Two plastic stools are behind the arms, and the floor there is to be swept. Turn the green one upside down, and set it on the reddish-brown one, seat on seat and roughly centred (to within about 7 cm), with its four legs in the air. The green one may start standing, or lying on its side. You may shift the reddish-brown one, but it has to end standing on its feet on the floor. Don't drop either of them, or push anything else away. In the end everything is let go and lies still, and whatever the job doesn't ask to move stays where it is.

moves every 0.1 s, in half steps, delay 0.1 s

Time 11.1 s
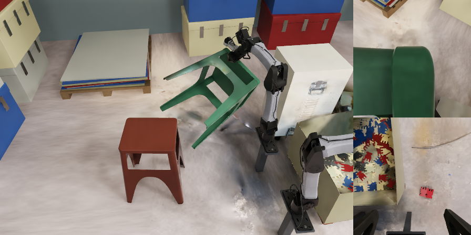C543 R698720396547588504505502400092 L575718615465574558580491560025

L471364502501514582490
L467362501503514582490
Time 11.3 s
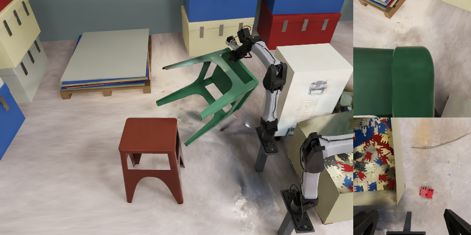C543 R698720396547588504505502400092 L576719616461575554583503555025

L466362507510514576490
L466362513515514571490
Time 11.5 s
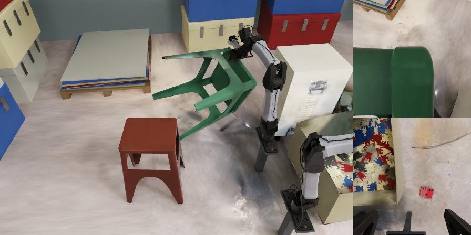C543 R698720396547588504505502400092 L577719616459575553585511551025

L459362510513512572490
L448360503512508576490
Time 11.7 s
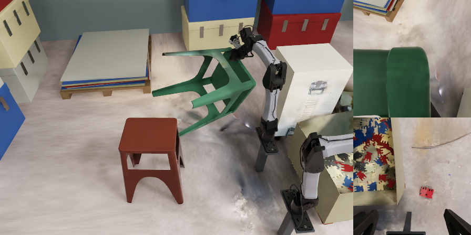C543 R698720396547588504505502400092 L577720617459575552588517545025

L445356500517504573490
L445352498522500566490
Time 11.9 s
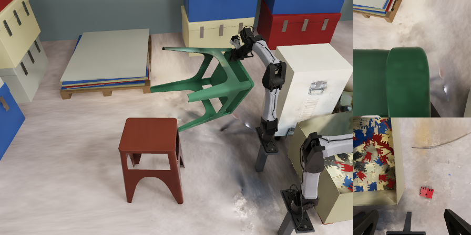C543 R698720396547588504505502400092 L577721618458575551588521542025

L447352499528498561490
L453352500529496555490
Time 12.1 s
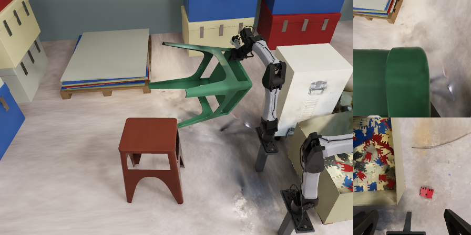C543 R698720396547588504505502400092 L576721617456575550588526540025

L455352500531496554490
L455354500531496554490
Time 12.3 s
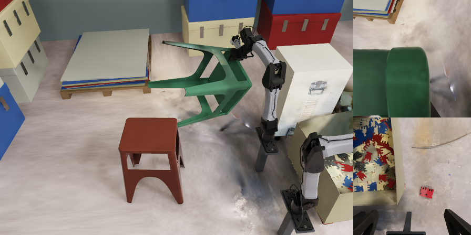C543 R698720396547588504505502400092 L576720617455575549588526539025

L455352500531496554490
L455354500532496552490
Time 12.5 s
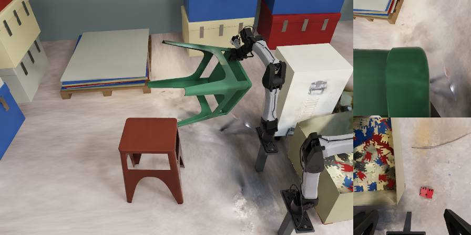C543 R698720396547588504505502400092 L576720618454574550588528539025

L457362499530494550490
L462380496528494543490
